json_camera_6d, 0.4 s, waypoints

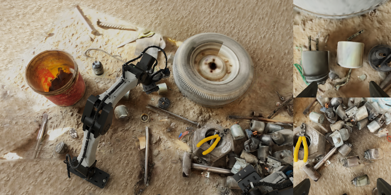R 357 284 689, 39 10 92, 58 74 -33, 94. L 39 -71 1091, 41 15 90, 30 91 -29, 72. Camera 1072, 0 -40 -92
{"right": {"position": [0.357, 0.284, 0.689], "rotation": [0.715, -0.660, -0.231, 0.580, 0.745, -0.330], "gripper": 0.094}, "left": {"position": [0.039, -0.071, 1.091], "rotation": [0.863, -0.385, -0.328, 0.295, 0.910, -0.292], "gripper": 0.072}}

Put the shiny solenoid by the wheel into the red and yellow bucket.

{"right": {"position": [0.357, 0.284, 0.689], "rotation": [0.716, -0.659, -0.231, 0.580, 0.745, -0.331], "gripper": 0.094}, "left": {"position": [0.068, -0.059, 1.121], "rotation": [0.856, -0.351, -0.380, 0.236, 0.919, -0.317], "gripper": 0.072}}
